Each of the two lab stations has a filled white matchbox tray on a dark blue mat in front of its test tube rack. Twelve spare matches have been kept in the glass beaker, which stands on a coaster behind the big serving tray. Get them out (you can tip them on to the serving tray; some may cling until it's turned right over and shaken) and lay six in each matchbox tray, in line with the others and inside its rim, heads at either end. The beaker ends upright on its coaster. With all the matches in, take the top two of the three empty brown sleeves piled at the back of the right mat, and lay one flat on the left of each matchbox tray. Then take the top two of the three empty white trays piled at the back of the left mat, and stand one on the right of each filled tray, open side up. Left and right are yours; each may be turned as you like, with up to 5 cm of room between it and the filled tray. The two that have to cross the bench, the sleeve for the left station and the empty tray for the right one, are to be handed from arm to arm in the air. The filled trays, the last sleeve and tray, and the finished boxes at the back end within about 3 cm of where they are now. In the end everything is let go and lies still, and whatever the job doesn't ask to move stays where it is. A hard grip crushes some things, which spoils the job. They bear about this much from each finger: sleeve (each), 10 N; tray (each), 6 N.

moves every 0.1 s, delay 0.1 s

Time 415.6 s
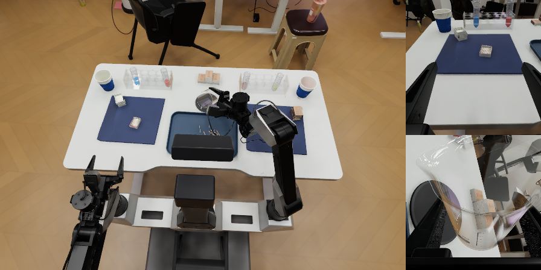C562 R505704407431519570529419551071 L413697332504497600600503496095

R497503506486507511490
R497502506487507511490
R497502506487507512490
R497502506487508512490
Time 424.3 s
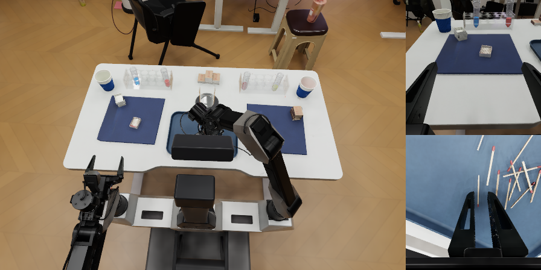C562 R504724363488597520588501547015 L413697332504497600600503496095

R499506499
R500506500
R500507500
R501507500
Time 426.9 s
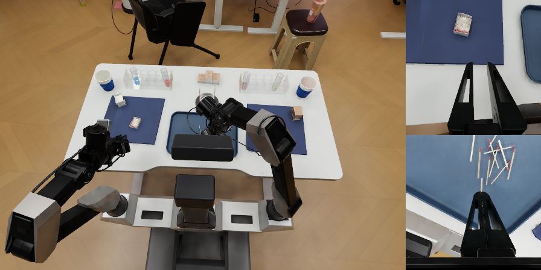C562 R516713361489598518586500552001 L428691355515563576599486492015

R539496501501499501500 L527489526491502499500
R539496500 L527490526492501499500
R539496501501500501500 L529492524493501499500
R539496501501499501500 L530493523493501499500
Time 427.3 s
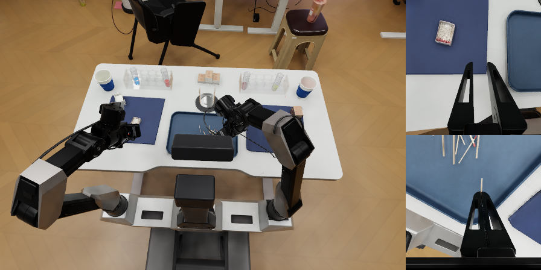C562 R529713360488598518584500554001 L437688363516570570599484493015

R539496501 L531496521493501500500
R539496501502500501500 L532497521494501500500
R539496501502500500500 L534498519494501500500
R539497501501500500500 L534499517494501500500
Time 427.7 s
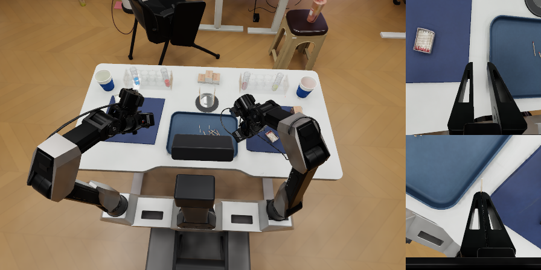C562 R544713360488598518583500556001 L450687370517576563598483494015

R538497501501499501500 L535501516495501500500
R539497501 L535503515495501501500
R539496501 L536506512495501501500
R539497501502500500500 L536507511496500501500
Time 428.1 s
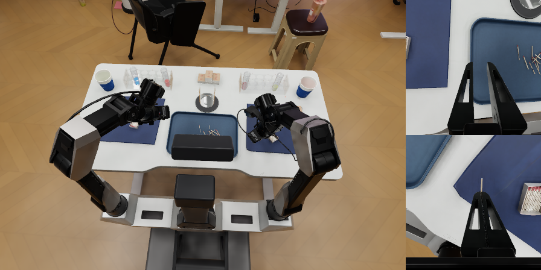C562 R558714360487598517582501558001 L463688375517581557598483495015

R534497500 L536509508496501501500
R529497500 L536510507496501502500
R516497500 L535513505496500502500
R507497500 L536514504496501502500
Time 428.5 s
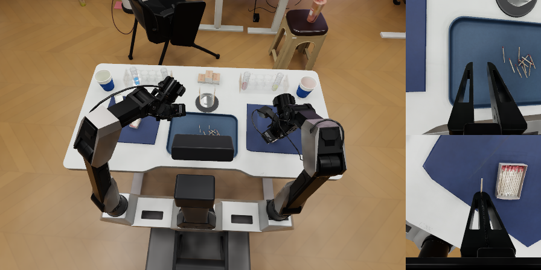C562 R569714360487597518582500557001 L476692377515584552599485496015

R502497500 L535517502496501502500
R501496500 L534518501497500502500
R500496500 L532520499497500503500
R500496500 L532521497497501503500
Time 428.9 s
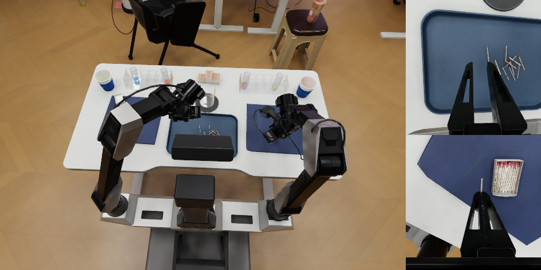C562 R569714360487597518582500557001 L489698377512587548599488497015

R501498500 L530523496497501503500
L527523495497500503500
L517516496498500502500
L514514497498501502500
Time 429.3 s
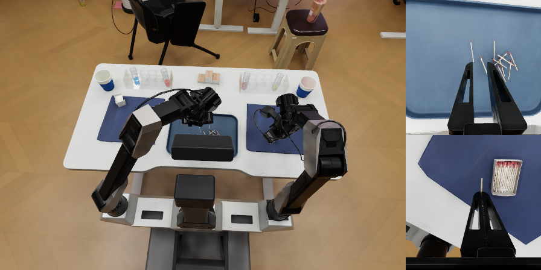C562 R569713360487597519582500558001 L499707375508589544600492497015

L512512496
L513512496499500502500
L511512496
L507508499
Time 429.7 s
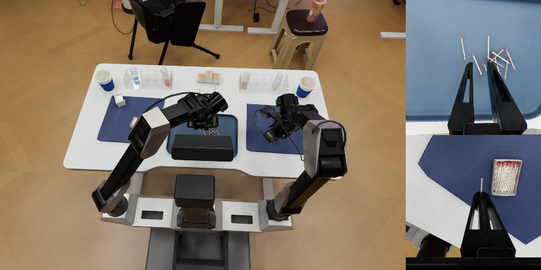C562 R569713360487597519582500558001 L502711374507590543600494497015

L505506499
L505505499500500501500
L505505497
L505507497499500501500
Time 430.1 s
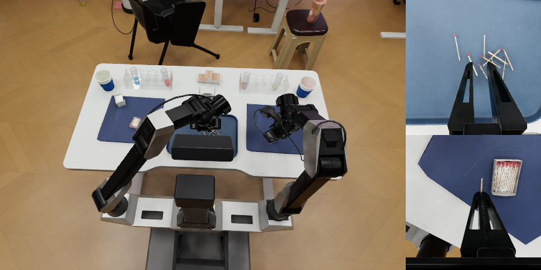C562 R569713360487597519582500558001 L504713373506590543600495497015

L505507498
L505507498499500501500
L503504498
L502501499
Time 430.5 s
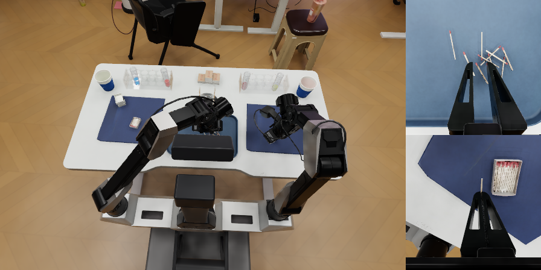C562 R569713360487597519582500558001 L505716372505591541600496497015

hold
hold
hold
hold
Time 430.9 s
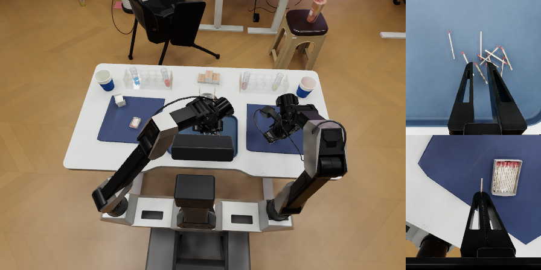C562 R569713360487597519582500558001 L506715372505591541600496497015

R503504505 L501507507
R507508510 L502513514
R511514515 L502518518
R513520517 L500518520
R509520511 L501515512
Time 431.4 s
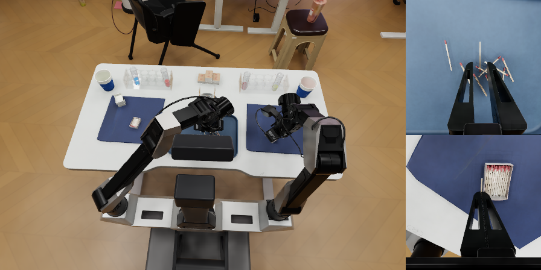C562 R573716364487597520581499559001 L507721378504591542600497497015

R504518505 L501513504
R501514500 L502512499
R500511500 L501512496
R500507500 L501510497
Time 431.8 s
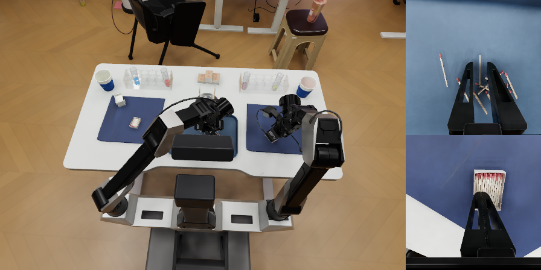C562 R574721366487597520581499558001 L507726379504591542600496498015

R500504500 L500508498
R500502501499501500514 L499506499
R500502501499501500508 L499506499
R500502501499501500505 L499506498
